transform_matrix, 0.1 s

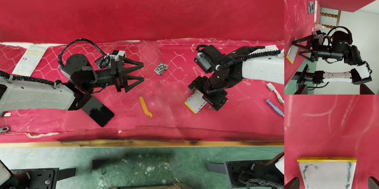R 274 -251 18, -2 -1 -100, -76 -65 2, 88. L 323 -1 152, 13 -99 1, 15 3 99, 67. Camera 63 6 554, 41 -2 -91, -3 -100 1
right matrix: 0.653 -0.757 -0.025 0.274 -0.757 -0.654 -0.006 -0.251 -0.011 0.023 -1.000 0.018; gripper: 0.088
left matrix: 0.980 0.147 0.132 0.323 0.129 0.034 -0.991 -0.001 -0.150 0.989 0.014 0.152; gripper: 0.067

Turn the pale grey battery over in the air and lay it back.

right matrix: 0.648 -0.761 -0.036 0.275 -0.761 -0.648 -0.013 -0.251 -0.013 0.036 -0.999 -0.006; gripper: 0.089
left matrix: 0.980 0.146 0.132 0.323 0.129 0.034 -0.991 -0.001 -0.149 0.989 0.014 0.152; gripper: 0.068
